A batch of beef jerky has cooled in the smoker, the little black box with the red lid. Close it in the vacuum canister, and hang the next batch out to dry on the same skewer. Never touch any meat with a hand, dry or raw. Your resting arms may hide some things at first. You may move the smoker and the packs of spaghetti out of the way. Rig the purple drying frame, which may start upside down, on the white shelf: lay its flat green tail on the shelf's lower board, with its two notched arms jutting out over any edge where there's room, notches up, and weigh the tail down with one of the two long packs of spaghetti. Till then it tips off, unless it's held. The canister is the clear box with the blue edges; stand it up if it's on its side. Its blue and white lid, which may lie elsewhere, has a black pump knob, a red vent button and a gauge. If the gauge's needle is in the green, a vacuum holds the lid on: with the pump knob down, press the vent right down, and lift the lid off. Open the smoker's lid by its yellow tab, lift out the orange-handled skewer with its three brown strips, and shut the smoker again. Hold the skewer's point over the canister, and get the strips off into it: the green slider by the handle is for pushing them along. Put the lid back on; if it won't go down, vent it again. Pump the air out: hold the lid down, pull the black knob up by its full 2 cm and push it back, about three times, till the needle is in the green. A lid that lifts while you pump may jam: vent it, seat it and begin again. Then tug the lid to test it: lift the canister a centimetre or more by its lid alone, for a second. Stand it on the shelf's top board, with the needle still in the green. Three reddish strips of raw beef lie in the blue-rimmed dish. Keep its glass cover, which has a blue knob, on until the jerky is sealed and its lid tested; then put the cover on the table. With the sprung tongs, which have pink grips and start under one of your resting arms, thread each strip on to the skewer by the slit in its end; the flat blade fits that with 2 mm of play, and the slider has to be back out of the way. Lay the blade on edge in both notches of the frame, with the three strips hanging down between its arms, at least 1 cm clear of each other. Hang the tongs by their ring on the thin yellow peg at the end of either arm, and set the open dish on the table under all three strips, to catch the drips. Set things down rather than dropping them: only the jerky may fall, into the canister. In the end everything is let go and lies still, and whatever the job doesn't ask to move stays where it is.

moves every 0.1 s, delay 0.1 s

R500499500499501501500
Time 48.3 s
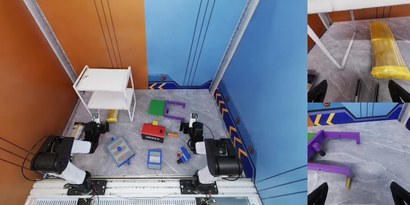C550 R559703379501541591600506496098 L403703380482541590598513513097

R499498501499502501500
R499494502498504503500
R497489504498506504500
R497483506499507506495
R498479508500508506495
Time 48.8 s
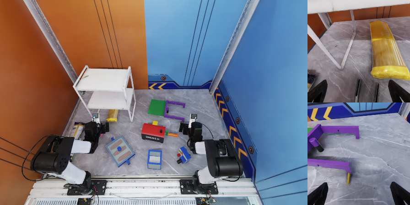C550 R558705378502546589600507494097 L403703380482541590598513513097

R499480508499510507494
R499482507498510507500
R498482507497512508495
R499481506497513508500
R498480505496514509494
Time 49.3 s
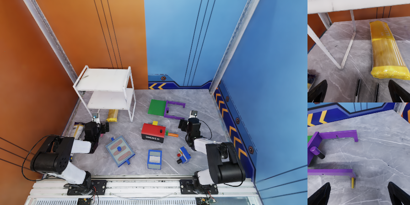C550 R557701380508551586598512484089 L403703380482541590598513513097

R499480505495515510495
R499479505494518512491
R498479504492520513493
R498481503491522514490
R498485501489524514493
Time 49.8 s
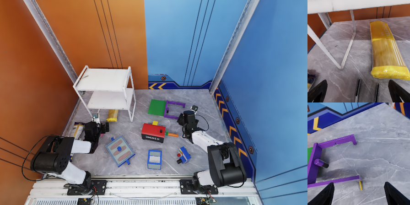C550 R555694383515558580592522466077 L403703380482541590598513513097

R499492499486525514490
R499498497484525514494
R499500495484525514490
R499500494484525514493
R498501493485525514490
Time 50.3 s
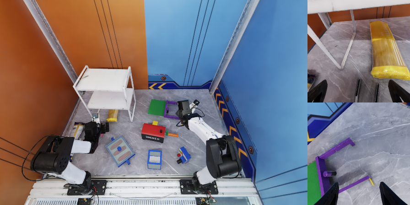C550 R552688387523572566574531441062 L403703380482541590598513513097

R498501493485525513493
R497503492484525513490
R495503492484524514493
R494505491484524514491
R494506489484523515495
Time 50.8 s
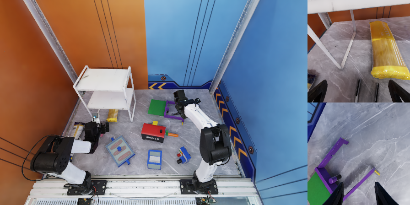C550 R550687390525584548549531419047 L403703380482541590598513513097

R494508489483523514500
R494509489483523514500
R495510489483523514500
R497511488483524514500
R497511488483524514500
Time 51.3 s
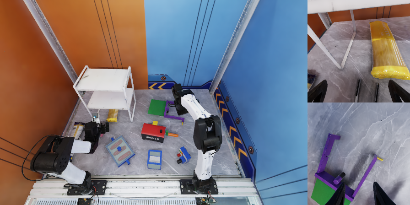C550 R546690392519594529522525406043 L403703380482541590598513513097

R496512489483523514500
R498509487486517510500
R498509486487515509500
R498507485487514508500
R498507490488514508500
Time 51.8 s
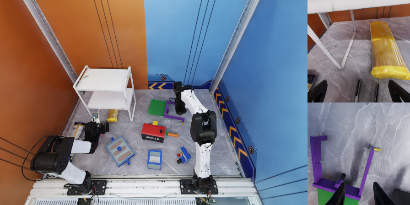C550 R544693393510598515498515401043 L403703380482541590598513513097

R499507490489512507500
R499508488488512506500
R499507488488512506500
R500505489490509505500
R501504488491506503500
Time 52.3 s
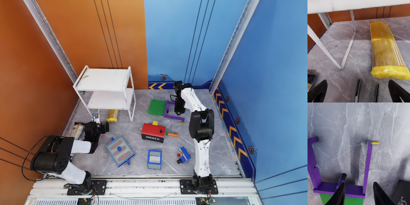C550 R542696394502600508485508401043 L403703380483541590598513513097

R503502486492504501500
R503500488493503500500
R503501489493503500500
R503501489493502500500
R503501489494502500500
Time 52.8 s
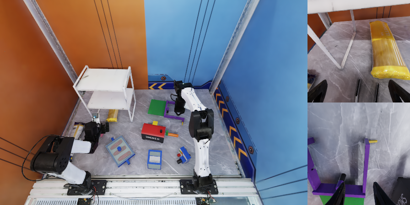C550 R542696393500600505482505402043 L403703380483541590598513513097

R503501491495501500500
R502500494
R501500497
hold
hold
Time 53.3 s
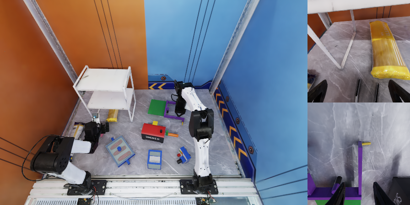C550 R543696390500600500480500402043 L403703380483541590598513513097

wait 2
R500506501
R500511501
R501522500
R502532499
R502533501
R501529505
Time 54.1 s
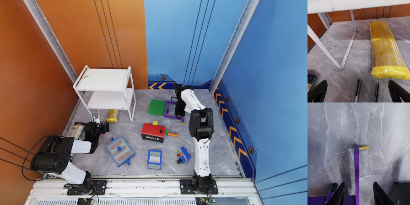C550 R543703389501600496480497402043 L403703380483541590598513513097

R500521507504500500500
R499518506503500500500
R499513505
R500513503
R500511500
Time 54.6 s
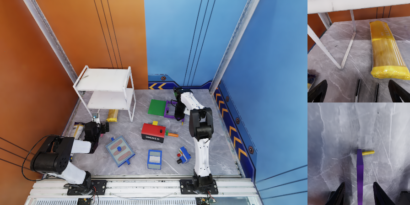C550 R543709390501600499480499402043 L403703380483541590598513513097

R500509499
R500507499
R500506499
R500507499500500500460
R500507499500500500460
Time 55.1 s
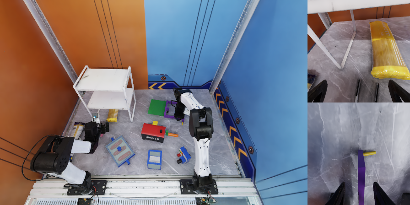C550 R543710390500600499480500402033 L403703380483541590598513513097

R500505499500500500478
R500504499500500499494
R500504499500500499493
R500504499500500499493
R500500499
R501496499
R501487499
R500478499
R501474499
R500471501
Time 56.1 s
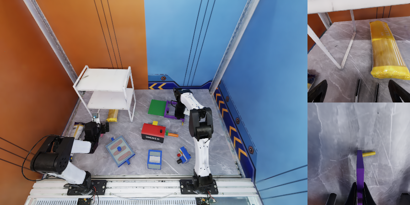C550 R543709389501600497480498402008 L403703380483541590598513513097

R498475505503500501493
R498479507504500501493
R497483507505500501493
R497484507505500501493
R497485508505500501493
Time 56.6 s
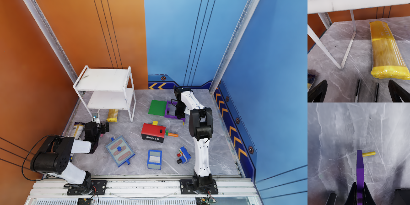C550 R544707388502600495480495402008 L403703380483541590598513513097

R497484508505499502493
R497485508505499501493
R497487507505499501493
R498491504503499501493
R498493502
